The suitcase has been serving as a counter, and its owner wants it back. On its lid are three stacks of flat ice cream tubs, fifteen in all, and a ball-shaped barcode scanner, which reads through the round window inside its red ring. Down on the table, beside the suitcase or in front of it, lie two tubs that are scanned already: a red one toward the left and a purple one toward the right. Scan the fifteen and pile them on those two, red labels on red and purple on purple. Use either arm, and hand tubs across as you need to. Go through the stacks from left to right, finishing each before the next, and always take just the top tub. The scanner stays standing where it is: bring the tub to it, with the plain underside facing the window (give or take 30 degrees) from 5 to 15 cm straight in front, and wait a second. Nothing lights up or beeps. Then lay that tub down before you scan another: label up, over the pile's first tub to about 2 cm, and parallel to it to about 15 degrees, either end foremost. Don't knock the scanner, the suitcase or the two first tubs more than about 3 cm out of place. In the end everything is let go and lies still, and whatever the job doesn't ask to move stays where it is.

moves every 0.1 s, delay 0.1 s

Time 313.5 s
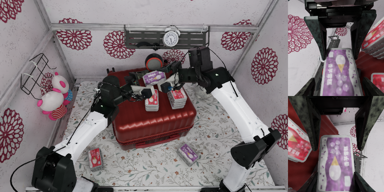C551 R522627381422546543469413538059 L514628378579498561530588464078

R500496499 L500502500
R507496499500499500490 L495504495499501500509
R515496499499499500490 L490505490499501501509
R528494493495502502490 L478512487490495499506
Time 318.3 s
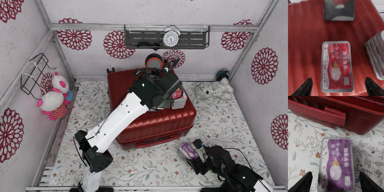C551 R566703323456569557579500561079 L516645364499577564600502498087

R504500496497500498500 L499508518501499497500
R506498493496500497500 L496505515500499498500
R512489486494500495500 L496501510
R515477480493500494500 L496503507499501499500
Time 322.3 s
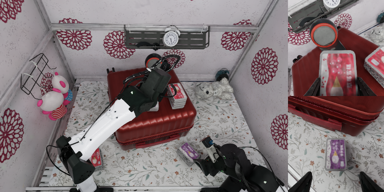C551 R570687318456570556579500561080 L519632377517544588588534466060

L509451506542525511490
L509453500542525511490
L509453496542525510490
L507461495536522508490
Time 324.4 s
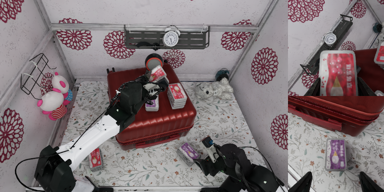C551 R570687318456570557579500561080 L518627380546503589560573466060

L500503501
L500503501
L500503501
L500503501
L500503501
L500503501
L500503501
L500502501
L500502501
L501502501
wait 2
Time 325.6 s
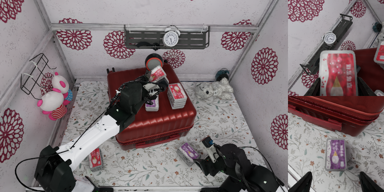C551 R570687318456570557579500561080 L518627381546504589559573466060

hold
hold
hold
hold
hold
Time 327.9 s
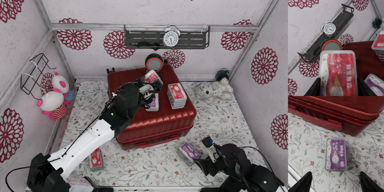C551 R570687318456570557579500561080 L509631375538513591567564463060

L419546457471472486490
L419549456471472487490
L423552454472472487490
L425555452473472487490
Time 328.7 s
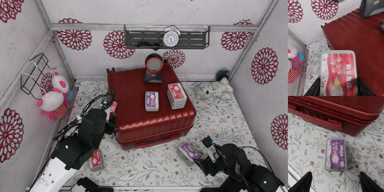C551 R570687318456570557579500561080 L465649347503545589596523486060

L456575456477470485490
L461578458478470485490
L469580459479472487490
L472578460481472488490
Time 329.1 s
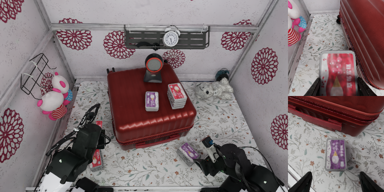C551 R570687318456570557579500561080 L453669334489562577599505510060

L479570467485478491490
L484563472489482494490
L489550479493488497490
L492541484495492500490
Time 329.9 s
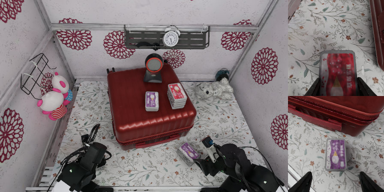C551 R570687318456570557579500561080 L448699322483577562595496531060

L494513495499499505490
L493511495499499505490
L493509495499499505490
L492507496499498505490
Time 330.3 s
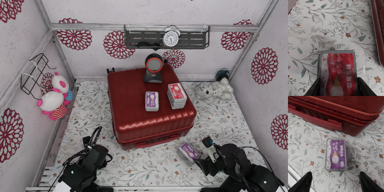C551 R570687318456570557579500561080 L449702322483576562595496530060

L492506496499498505490
L492506496498498505490
L492506496498498505490
L493506496498499505490
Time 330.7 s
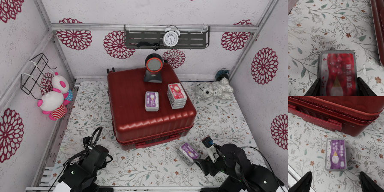C551 R570687318456570557579500561080 L449702322483576563595497531060

L494505497498499504490
L496503497498499503490
L497502498
L499501499
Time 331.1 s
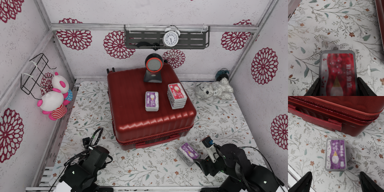C551 R570687318456570557579500561080 L447703321479576562595500532060

hold
hold
hold
hold
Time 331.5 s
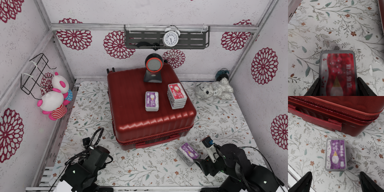C551 R570687318456570557579500561080 L447704321478576561595501532060

hold
R497494506500504501508 L501499500500501499521
R495488512501507502508 L500499500500501499521
R485473523502514504505 L500499500500501499516
R477462532503519505500
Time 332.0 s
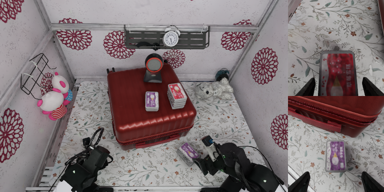C551 R569685319457569558581501559087 L447704321478576561595501532078

R466453537503523504500 L501494501
R462449541503527504500 L500489502500500499500
R458450539504527502500 L498480496497499500500
R458452536505527501500 L497474489494498501500
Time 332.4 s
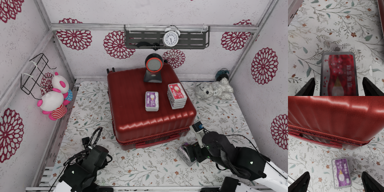C551 R555671328465569563588501547087 L446702321478576561595501532078

R459456532506525500500 L493473480494494502500
R462460530505524498500 L489475473495489502500
R465463530506524497500 L492479476498492502500
R466468530506523495500 L492481483501493502500
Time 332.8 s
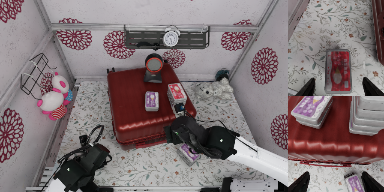C551 R538658338476567570595502531087 L447693318479578559594501533078

R470477533506522494500 L498486492503498502500
R474483536506521493500 L503489498503501501500
R480491535506518493500 L502493501
R484497533505515493500 L499495501
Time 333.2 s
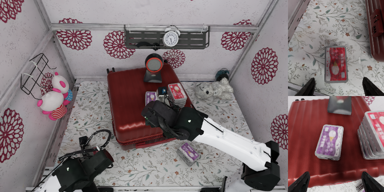C551 R521646349488562577599502513087 L449689315481577561595500530078

R492504525503511494500 L496496501
R495506520503507495500 L496497500
R501507511502505495500 L496497500
R503506506501504495500 L496497500
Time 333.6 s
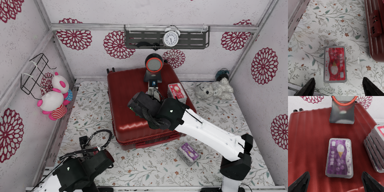C551 R513644358496559580600502503087 L450688315481577561595499531078

R504505504501503495500 L497497501
R505507503501503495500 L498498500
R506509503500503494500
R506509503500503494500
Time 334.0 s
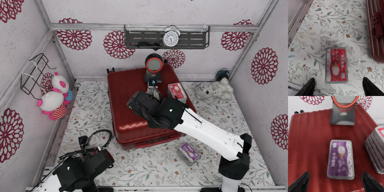C551 R513643359496559581600503503087 L449687315479576561595500532078

R505509503500503495500
R503507502500502496500
R502504501
R501502500
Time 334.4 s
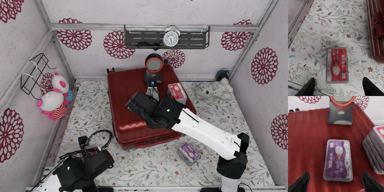C551 R514645360500559581600499500087 L449687315479576561595500532078

hold
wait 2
R501506503498501500500
R503511507497503501500
R501516513496503501500
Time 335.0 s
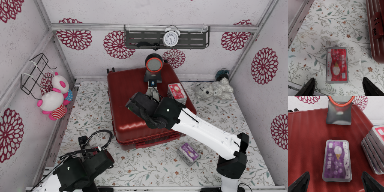C551 R514645360501558581600499499087 L449687315479576561595500532078

R497519515496501502500
R494518513496499502500
R492515510496497502500
R493510506497497502500
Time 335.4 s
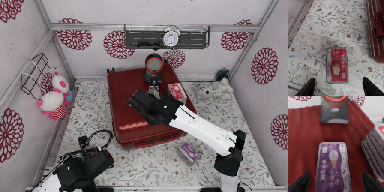C551 R516650365506560580600498495087 L449687315479576561595500532078

R496510504497497501500
R496508502497497500500
R495505500498497501500
R494501500498497501500
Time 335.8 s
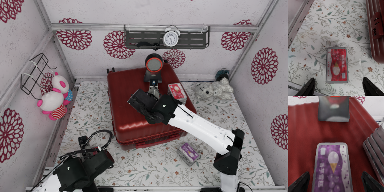C551 R517652366506561579600497494087 L449687315479576561595500532078

R494501499498497501500
R494501499498497501500
R494500499499497502500
R495499499499497502500
R496498500
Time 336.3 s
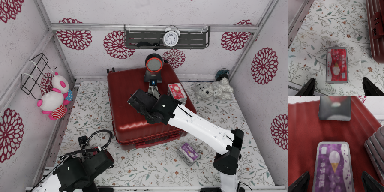C551 R516653366505562578600497496087 L449687315479576561595500532079

R498498500
R499498500
R500498500
R501498500
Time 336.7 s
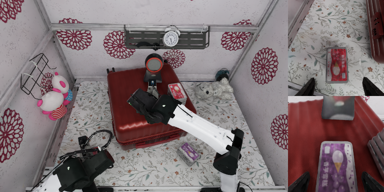C551 R515653366503563578600498498087 L449687315479576561595500532079

R502498500
R502498500
R502499500
R502499499
R502499499
R502498499
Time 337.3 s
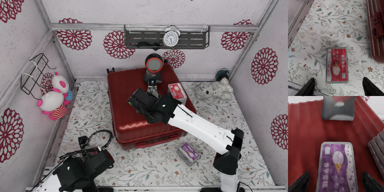C551 R515654367503563578600499497087 L449687315479576561595500532079

R501497499
R501497499
R501497499
R501497499
R501497499
hold
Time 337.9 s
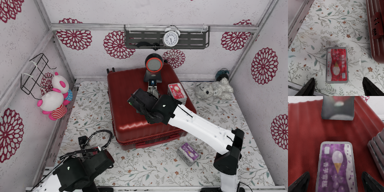C551 R515653366503563578600499497087 L449687315479576561595500532079

hold
hold
hold
R500500500500500499463
R500500500500500499463
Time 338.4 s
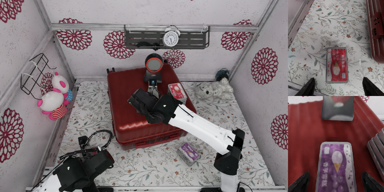C551 R515653366503563578600499497079 L449687315479576561595500532079

R500500500500500499480
R500500500500500500491
R500500500500500500491
R500500500500500500492
R502498498499501498490
R505497497497501497490
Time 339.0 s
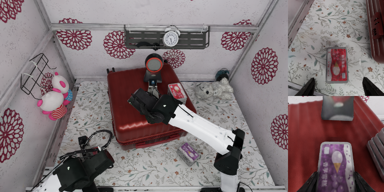C551 R515653366503563578600499497059 L449687315479576561595500532079

R503482500501497493490
R499472504504492490490
R489462515514485488490
R482455523522480486490
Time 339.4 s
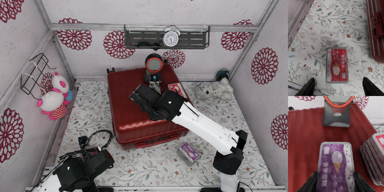C551 R516644366501561579600496502059 L449687315479576561595500532079

R482455525528477485490
R486447523532476486490
R492445519534477487490
R493443516534478488490
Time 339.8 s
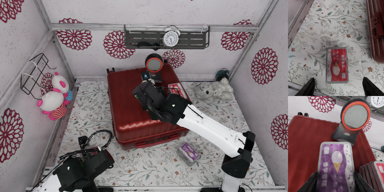C551 R513638371491546588594475523059 L449687315479576561595500532079

R493449513535477488490
R491455510534476486490
R491460507536475485490
R490459503538474485490
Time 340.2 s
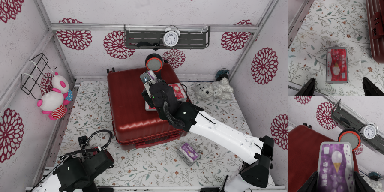C551 R515631374477525594581451533059 L449687315479576561595500532079

R492462500539473486490
R493463497539473487490
R495470496533477490490
R496477495527480492490
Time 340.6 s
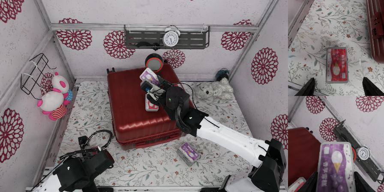C551 R516630377459506591561428533059 L449687315479576561595500532079

R498487497517487496490
R502496499508493499490
R501493498505496502490
R500490497505496503490
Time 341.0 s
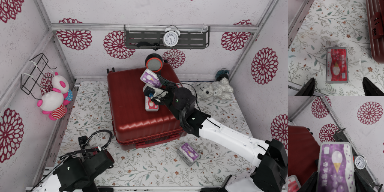C551 R517631378451501587551419530059 L449687315479576561595500532079

R499487496505496504490
R500487496505497504490
R500487496505497504490
R500487496505497504490
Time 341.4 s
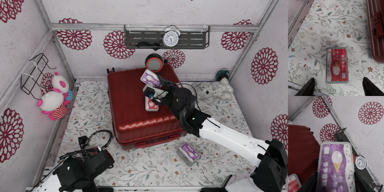C551 R517631378450501587550419530059 L449687315479576561595500532079

R499488497504498504490
R499489498503498504490
R499493499502499502490
R500497500
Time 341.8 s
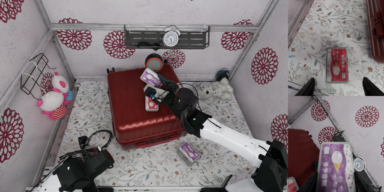C551 R517629377448497586552419528059 L449687315479576561595500532079

hold
hold
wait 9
L504495502500501499509
L508490503501503499509
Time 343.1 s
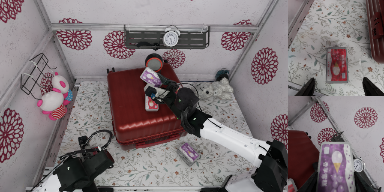C551 R517628377448496585552419528059 L449687315479576561595500532080

L520475507502506499506
L530464510504510499500
R501506493495500500490 L542451514506512499500
R502511486491501500490 L547444516508513500500
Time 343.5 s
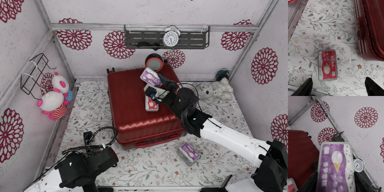C551 R517628377448497585552419528059 L457679317487576564597498522086

R510520469483502501490 L554441522511513501500
R518529455476504502490 L558441528513512501500
R528538440470504504490 L559446538515510502500
R537543434467504506490 L561448546517508502500
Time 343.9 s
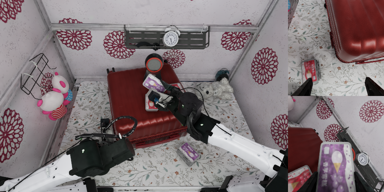C551 R521631367448508585553425539059 L477661323498571570600496507086

R543550435467504507490 L563456554517507501500
R545556438467504507490 L563461559518505500500
R545563444467504506490 L560469561517503499500
R546567447466504506490 L558473560517503498500
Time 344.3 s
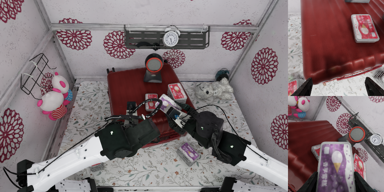C551 R534639344446525581560444557059 L499651338502563578600498499087

R547570453466505506490 L547481553514502499500
R546571456466505507490 L536488546511500500500
R539574463466505507490 L520492532507498501500
R533576468467505508490 L508495522505497502500
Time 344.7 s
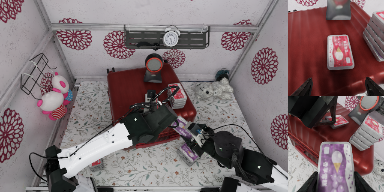C551 R550655329445541573567468567059 L515650353504557582600500495087

R525575481470506508490 L499494513504497501500
R517575490473506508490 L495493510504497501500
R510565499480506506490 L495492509504497500500
R506555502486505505490 L495492508504497500500
